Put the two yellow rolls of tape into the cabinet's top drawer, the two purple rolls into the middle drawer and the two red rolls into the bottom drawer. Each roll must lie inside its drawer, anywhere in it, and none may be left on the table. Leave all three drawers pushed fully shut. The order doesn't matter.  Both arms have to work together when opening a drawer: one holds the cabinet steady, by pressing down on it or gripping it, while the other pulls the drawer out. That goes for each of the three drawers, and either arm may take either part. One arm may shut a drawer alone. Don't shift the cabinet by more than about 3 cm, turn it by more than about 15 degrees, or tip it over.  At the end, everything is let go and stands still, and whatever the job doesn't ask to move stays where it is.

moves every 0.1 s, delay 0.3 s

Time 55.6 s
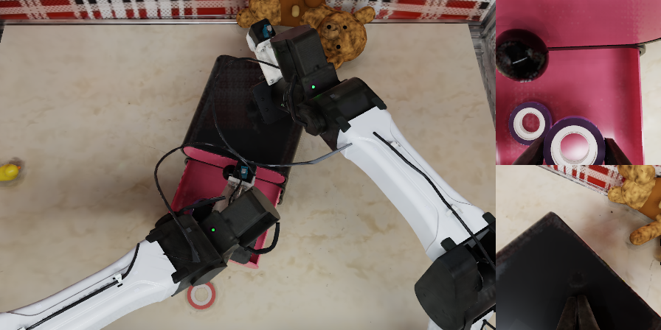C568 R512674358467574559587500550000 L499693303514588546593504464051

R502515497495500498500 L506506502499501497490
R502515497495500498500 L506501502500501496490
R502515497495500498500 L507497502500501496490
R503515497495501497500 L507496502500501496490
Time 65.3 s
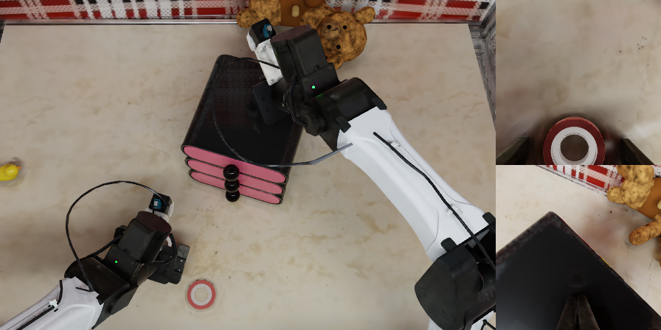C568 R512674358467574559587499550000 L464719299515587546595500469080

R502515497495500498500 L500499501501500500490
R502515497495500498500 L500499501501500500490
R502515497495500498500 L500499502501500500490
R502515497495500498500 L495492496499500501490
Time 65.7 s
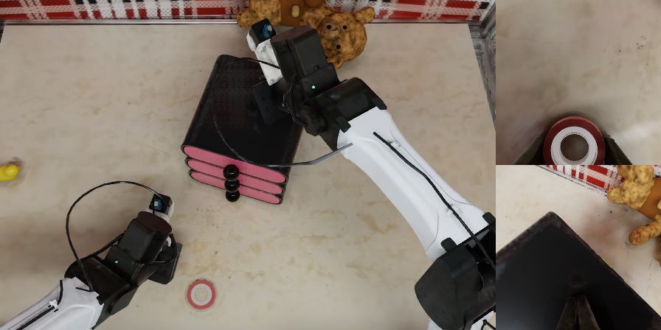C568 R512674358467574559587499550000 L464719299515587546595501469051

R502515497495500498500 L491484491497500503490
R502515497495500498500 L491482477499495502490
R502515497495500498500 L493484466501491502490
R502515497495500498500 L503494462502494499490
R502515497495500498500 L506506463501496498490
R502515497495500498500 L501519476498498501490
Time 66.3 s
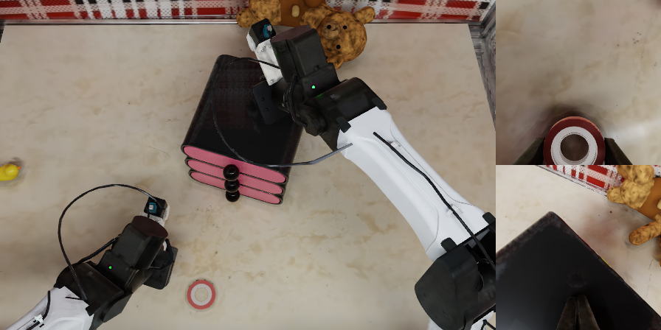C568 R512674358467574559587499550000 L463714295514587548595501469051

R502515497495500498500 L497523489497499502490
R502515497495500498500 L496516500498498502490
R502515497495500498500 L499508504
R502515497495500498500 L502500506
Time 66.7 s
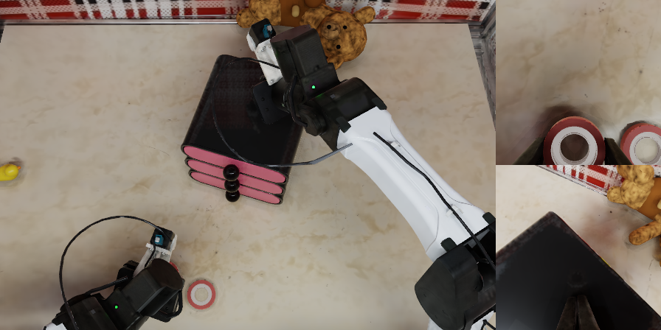C568 R512674358467574559587499550000 L466716283517586548594500467051

R502515497495500498500 L502499505
R502515497495500498500 L501500504
R502515497495500498500 L501500504
R502515497495500498500 L500500503
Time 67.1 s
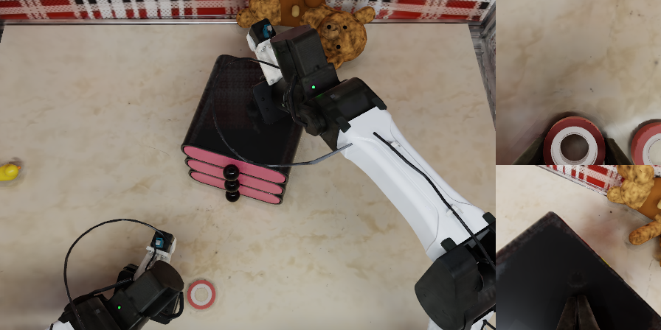C568 R512674358467574559587499550000 L466719283515587547595501467051

R502515497495500498500 L500500502
R502515497495500498500
R502515497495500498500
R502515497495500498500
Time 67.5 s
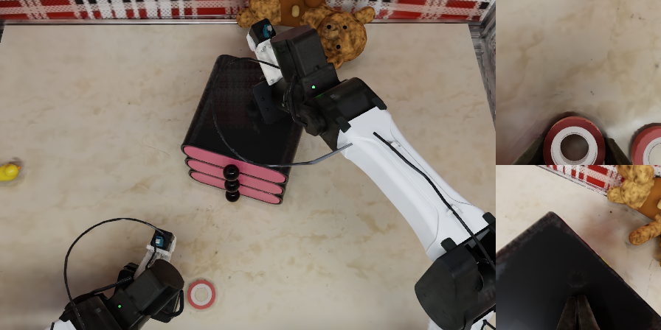C568 R512674358467574559587499550000 L466719284515587547595501468051

R502515497495500498500
R502515497495500498500
R502515497495500498500 L500500501500500500514
R502515497495500498500 L500500501500500500513
R502515497495500498500 L500500500500500500510
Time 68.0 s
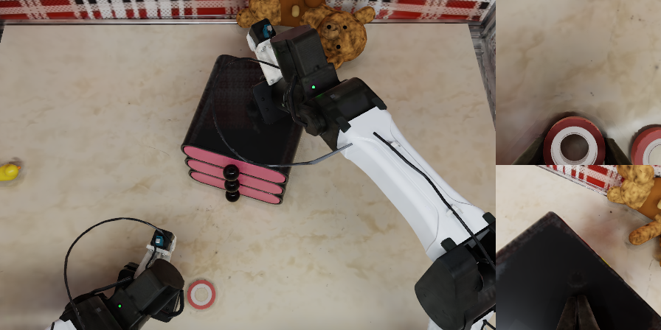C568 R512674358467574559587499550000 L466719284515587547595501468051

R502515497495500498500
R502515497495500498500
R502515497495500498500
R502515497495500498500 L496493495498500501500
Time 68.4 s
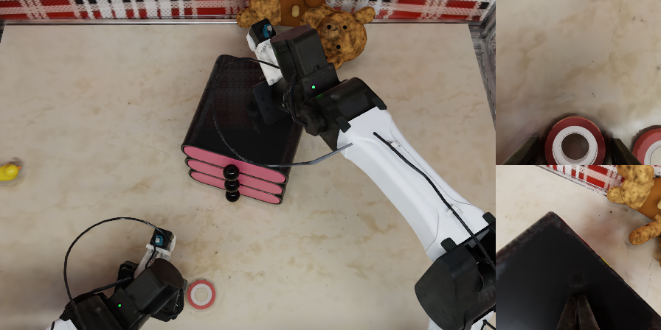C568 R512674358467574559587499550000 L466719284515587547595501469063

R502515497495500498500 L492486491496500503500
R502515497495500498500 L510471515509501497500
R502515497495500498500 L529460541522501491500
R502515497495500498500 L543455561535501486495
R502515497495500498500 L552449572546501482495
R502515497495500498500 L551454564545503481494
